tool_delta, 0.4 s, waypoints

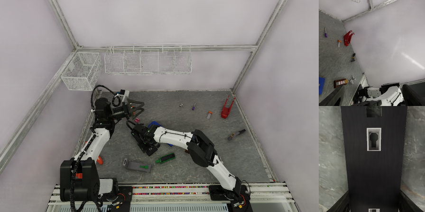R -85 864 381, -17 96 20, 76 -1 65, 68. L -94 565 451, 95 1 31, 12 -94 -33, 85. Camera 881, -1 78 63, 100 1 0

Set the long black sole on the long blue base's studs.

R500500500500499499518 L500500500500500499502
